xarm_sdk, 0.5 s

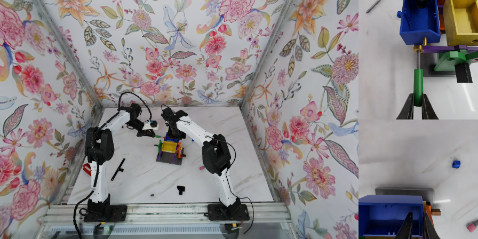R 378 -55 125, 22 -4 -98, -16 -99 0, 15. L 410 101 104, -11 -66 -74, -98 17 -1, 12. Camera -120 -61 901, 64 0 -77, -1 -100 0
right.set_servo_cartesian([377.7, -55.1, 124.6, 180.0, -12.7, -9.2])
right.set_gripper_position(133)
left.set_servo_cartesian([409.8, 101.0, 104.4, -179.2, -42.0, -100.6])
left.set_gripper_position(112)

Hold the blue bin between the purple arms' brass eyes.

right.set_gripper_position(131)
left.set_servo_cartesian([410.5, 99.5, 102.9, -179.5, -43.0, -99.9])
left.set_gripper_position(0)
